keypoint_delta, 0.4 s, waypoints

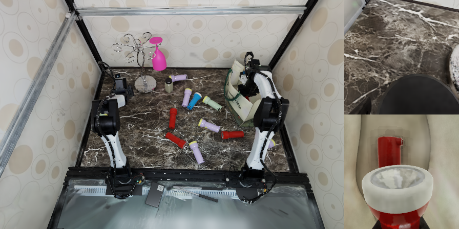R 403 887 618, 6 99 12, 99 -8 13, 34. L -321 933 698, -24 67 70, 95 1 31, 76. Camera 985, -1 87 49, 100 2 0

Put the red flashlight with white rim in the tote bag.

R501536509539499497472503489 L500498507511496502500498504
